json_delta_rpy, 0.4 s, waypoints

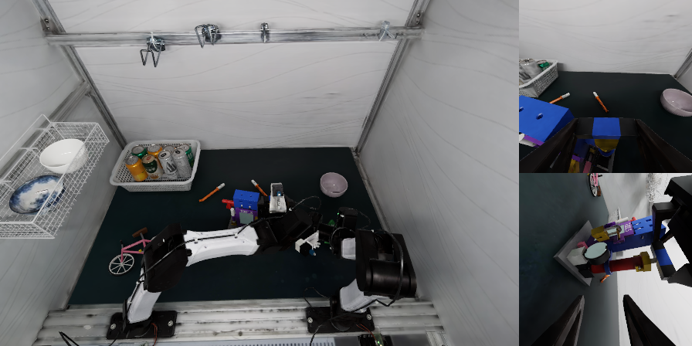R 286 -193 92, 45 87 -22, 35 5 93, 51. L 328 -114 191, 96 5 -27, 5 -100 -2, 71. Camera -138 -58 879, 65 -1 -76, -2 -100 -1

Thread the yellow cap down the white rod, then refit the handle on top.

{"right": {"position": {"x": -0.1, "y": 0.2, "z": 0.4}, "rotation": {"roll": 0.0, "pitch": 0.3, "yaw": -0.5}}, "left": {"position": {"x": 4.0, "y": -0.1, "z": 4.0}, "rotation": {"roll": 0.9, "pitch": 0.5, "yaw": 0.0}, "grip": 0.69}}
